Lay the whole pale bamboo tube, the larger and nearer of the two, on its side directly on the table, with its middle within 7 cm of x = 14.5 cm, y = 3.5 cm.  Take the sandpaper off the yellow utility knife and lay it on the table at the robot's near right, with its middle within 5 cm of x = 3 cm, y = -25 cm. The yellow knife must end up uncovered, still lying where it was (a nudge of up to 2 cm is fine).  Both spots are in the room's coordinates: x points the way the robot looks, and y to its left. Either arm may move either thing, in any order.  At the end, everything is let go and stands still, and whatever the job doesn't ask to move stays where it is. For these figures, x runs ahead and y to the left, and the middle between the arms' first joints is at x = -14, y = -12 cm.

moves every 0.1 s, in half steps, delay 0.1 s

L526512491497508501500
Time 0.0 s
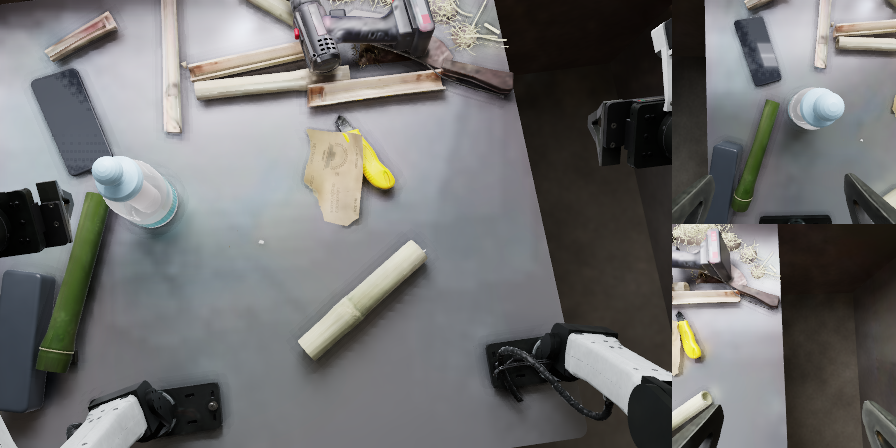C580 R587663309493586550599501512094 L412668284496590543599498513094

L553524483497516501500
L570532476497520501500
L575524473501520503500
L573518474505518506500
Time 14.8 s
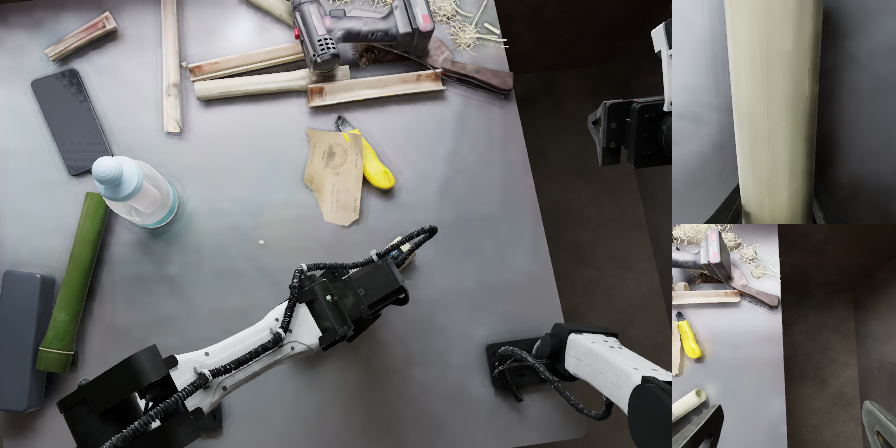C580 R587663309493586550599501512094 L507738261517597515565500424039

L480406517
L491414514504500495490
L498436508504502495490
L497462501
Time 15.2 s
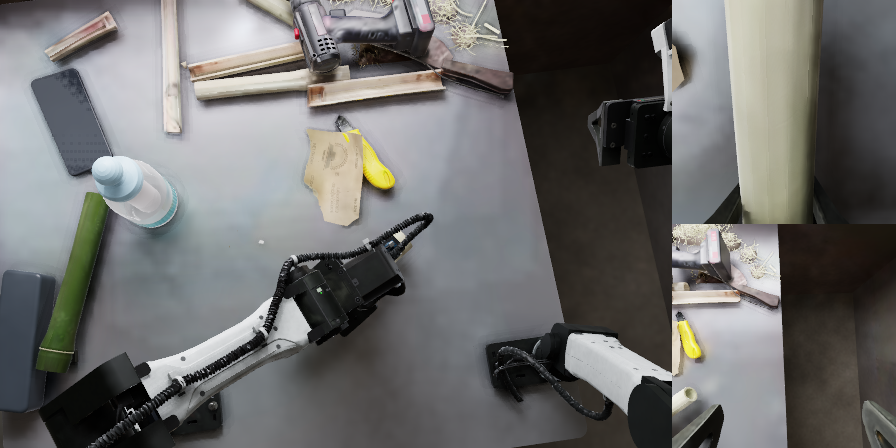C580 R587663309493586550599501512094 L505730263517597516566500425039

L497472501
L501470503
L503470505
L505470506
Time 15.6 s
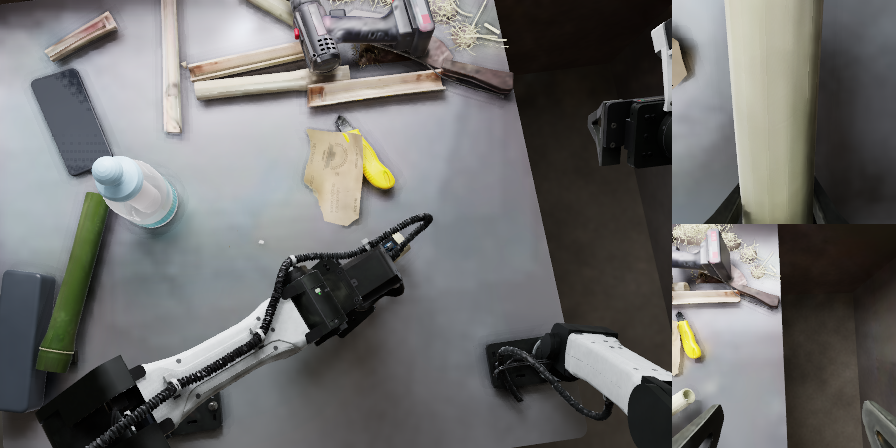C580 R587663309493586550599501512094 L504729263516598515565501424039

L506474506502500494490
L503484503
hold
hold
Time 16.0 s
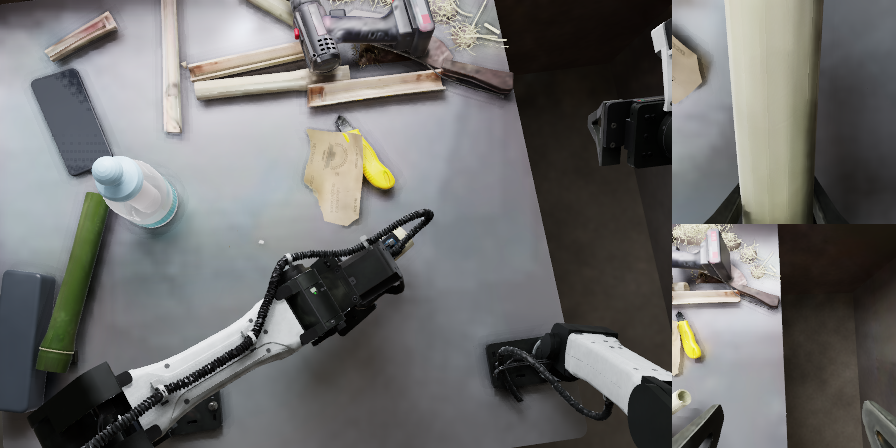C580 R587663309493586550599501512094 L505725264518597516565501424039

hold
hold
hold
L478492516500498500490
L454482532
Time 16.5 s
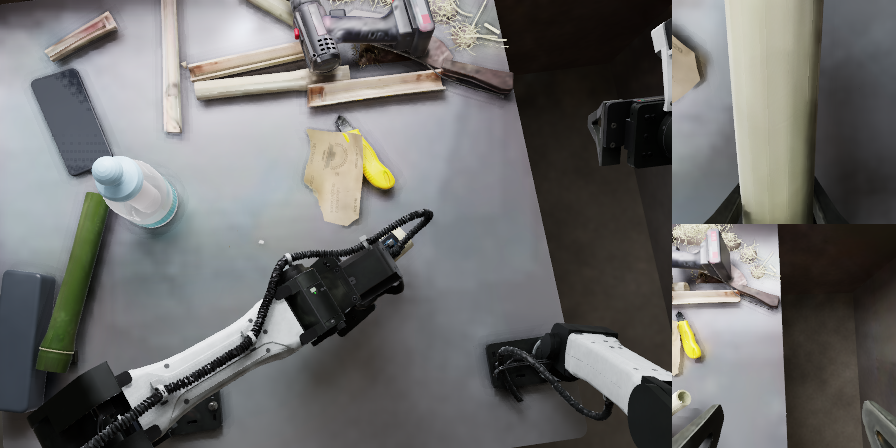C580 R587663309493586550599501512094 L505725264518597515565500424039

L447478536500496500490
L439482535500492500490
L434494532499490504490
L430504529496490505490
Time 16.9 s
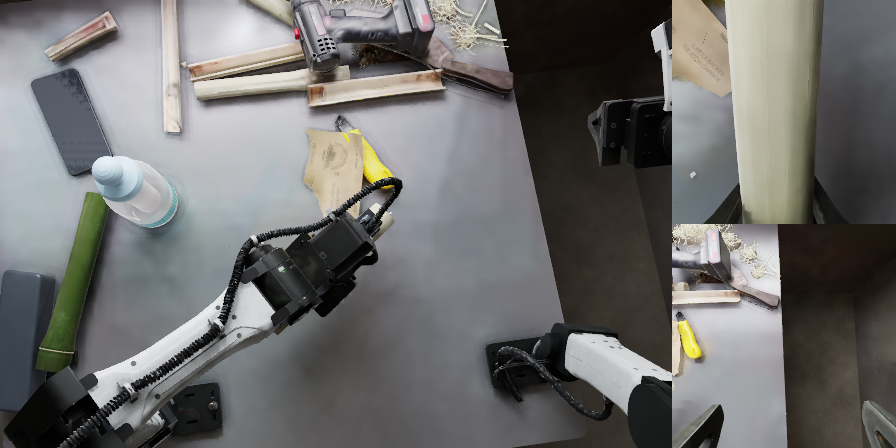C580 R587663309493586550599501512094 L497720271519596518570500428039

L423514531496484505490
L420520528494482505490
L425522525494480505490
L426522529494480505490
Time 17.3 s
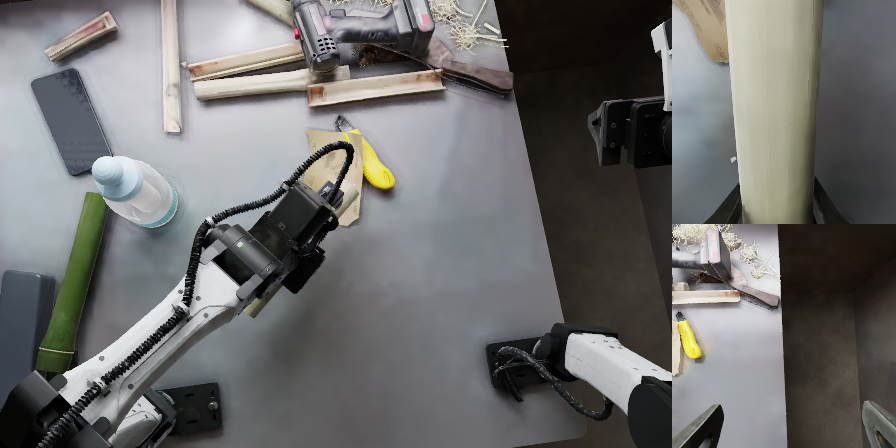C580 R587663309493586550599501512094 L486719279517597520577500437039

L428522530495478503490
L430522529495480503490
L433534527495480503490
L437546527495484503490
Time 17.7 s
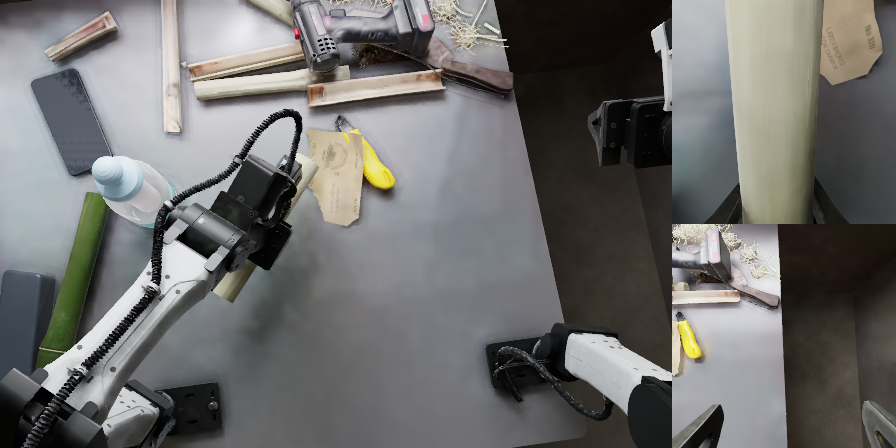C580 R587663309493586550599501512094 L474720286513597522585500448039

L444554526496486501490
L461564524497492501490
L480570517
L493572510
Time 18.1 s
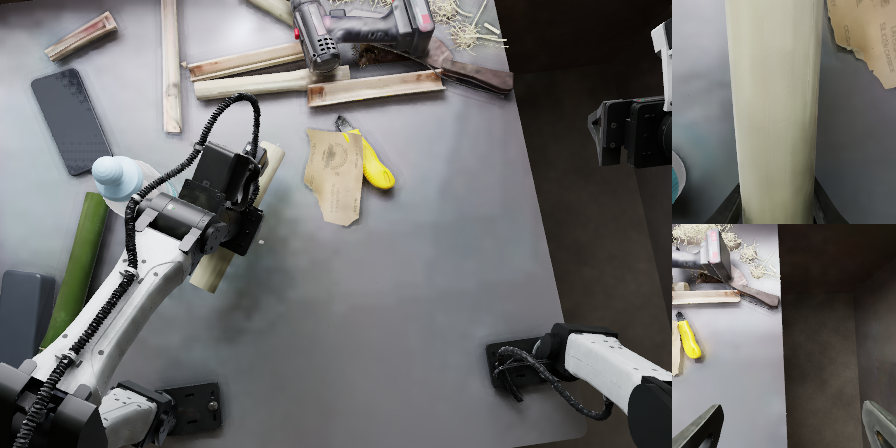C580 R587663309493586550599501512094 L464724290510597522590500456039

L495564509
L495554511500500500490
L495550509
L496548505
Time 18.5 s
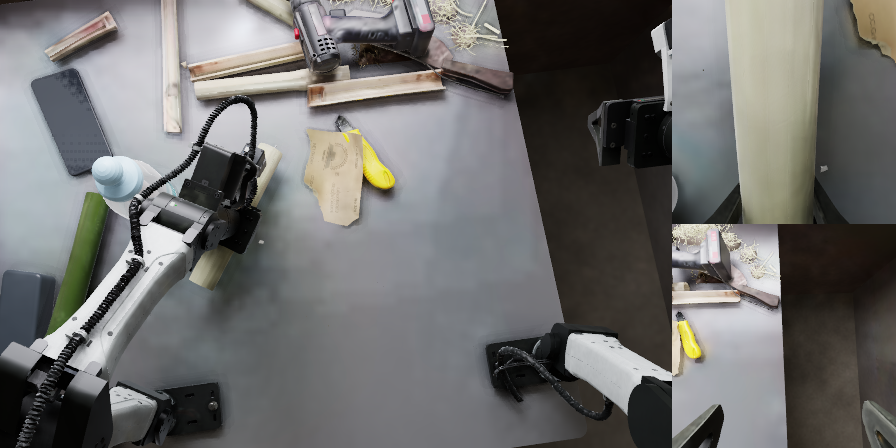C580 R587663309493586550599501512094 L463730292510597522590500456039

L497548501
L500548500
L501550496
L499546496
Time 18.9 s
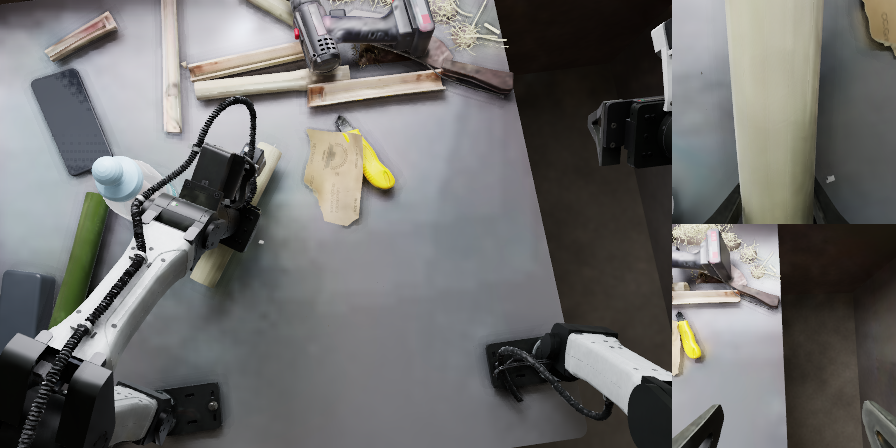C580 R587663309493586550599501512094 L462732293510597523590501456039

L499542496
L499536496
L499534496
L498534493
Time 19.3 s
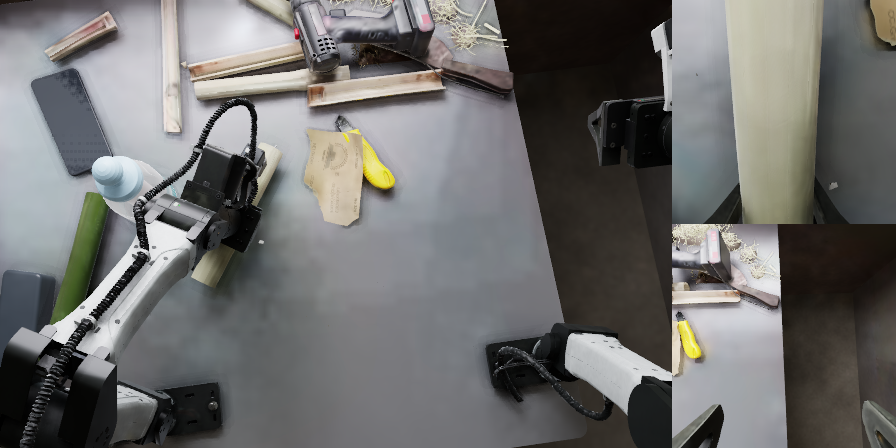C580 R587663309493586550599501512094 L463733293511597523590501456039

L499534491
L499528491
L501514498
L501504503
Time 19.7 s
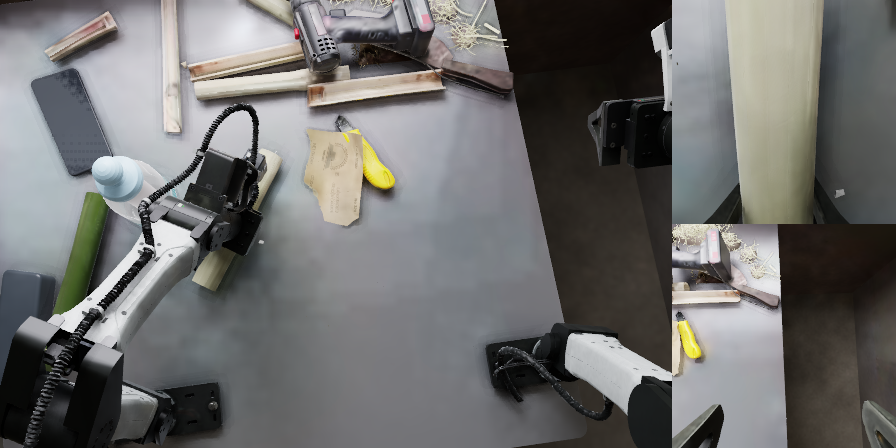C580 R587663309493586550599501512094 L462737292510597521590500456039

hold
hold
hold
L501502498500500500514
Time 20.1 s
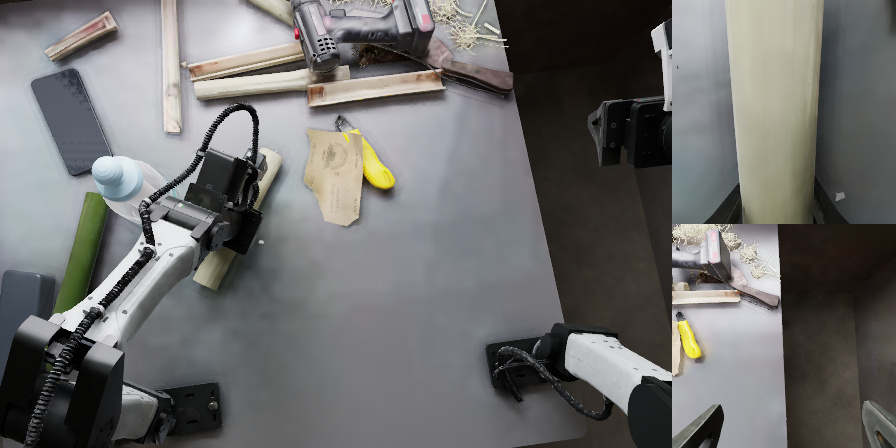C580 R587663309493586550599501512094 L462737292510597521590500456039

L501502498500500500508
hold
hold
L499500496
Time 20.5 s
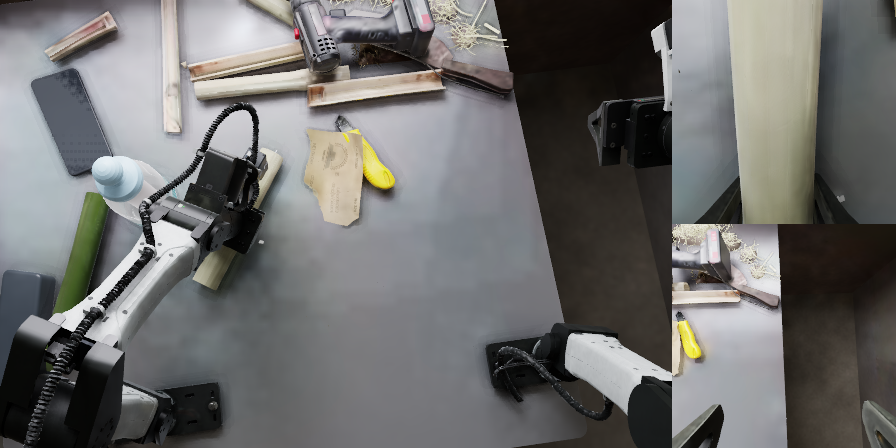C580 R587663309493586550599501512094 L462738293511597522590500456046

L499500496
L499500496
L499470496498500499507
L499440496498500499507
L492404485498500499510
L486370477503500499506
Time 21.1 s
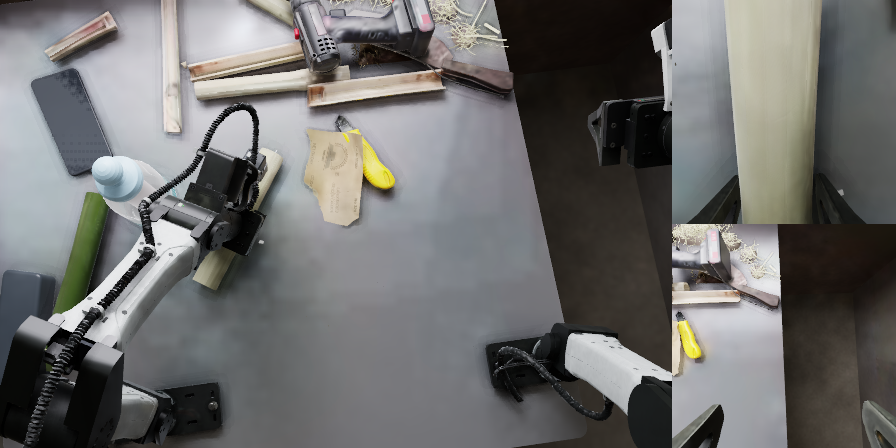C580 R587663309493586550599501512094 L462736292510597520590500456054

L475360452504500499512
L464370428500500500509
L456388413495500503513
L456398411493500502509
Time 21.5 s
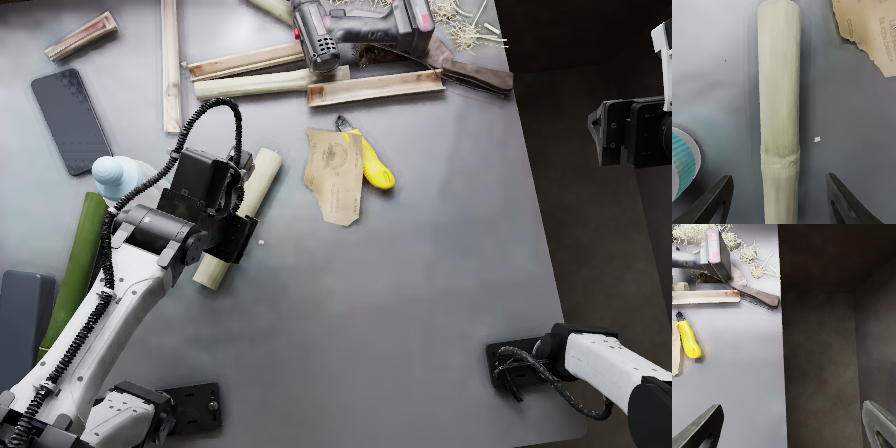C580 R587663309493586550599501512094 L460717287512596524590500456069

L470428436493500502500
L481454459
L490476478
L493480487
